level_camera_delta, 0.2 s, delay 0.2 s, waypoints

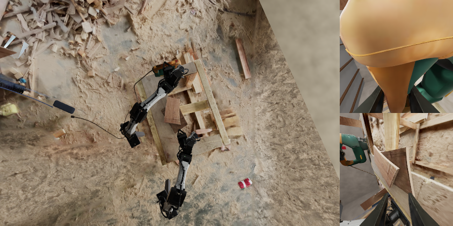R 78 1370 14, -25 62 75, 18 79 -59, 40. L -31 1236 493, -29 33 90, 8 94 -32, 41. Camera 2164, 0 99 12, 100 0 0

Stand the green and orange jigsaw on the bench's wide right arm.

R515457451497505482501 L496470500505498496459
